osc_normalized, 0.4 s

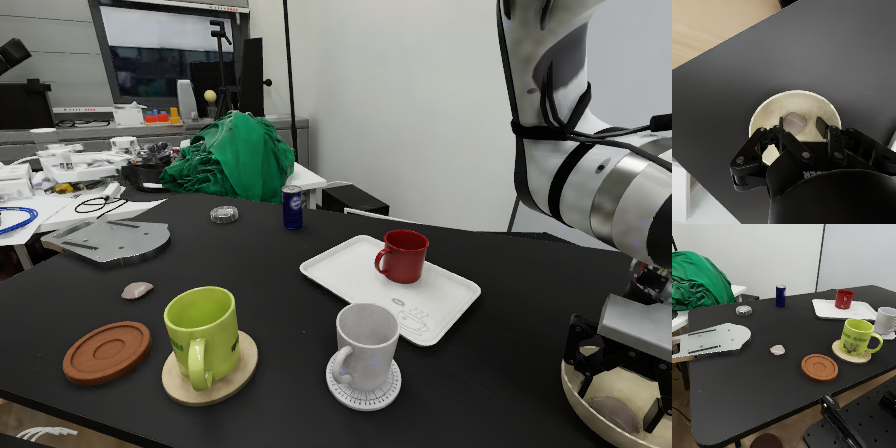R 360 -547 32, -2 1 -100, 46 89 0, 62. Camera 33 -261 392, 89 17 -43, 20 -98 3

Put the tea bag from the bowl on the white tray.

[-0.003, 0.003, -0.018, 0.000, 0.000, 0.000, -0.40]
